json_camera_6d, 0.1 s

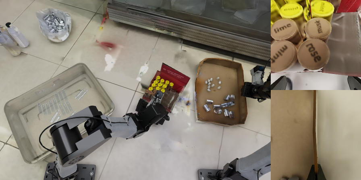R 533 2 854, 0 -3 100, 98 19 1, 4. L 93 78 827, 35 -31 88, 88 43 -20, 92. Camera 800, 1 -45 -90
{"right": {"position": [0.533, 0.002, 0.854], "rotation": [0.194, -0.980, -0.031, 0.981, 0.194, 0.006], "gripper": 0.004}, "left": {"position": [0.093, 0.078, 0.827], "rotation": [0.316, -0.849, -0.422, 0.882, 0.427, -0.199], "gripper": 0.092}}

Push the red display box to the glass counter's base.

{"right": {"position": [0.550, -0.006, 0.857], "rotation": [0.323, -0.946, -0.035, 0.942, 0.325, -0.082], "gripper": 0.000}, "left": {"position": [0.112, 0.052, 0.844], "rotation": [0.313, -0.851, -0.422, 0.885, 0.422, -0.195], "gripper": 0.092}}
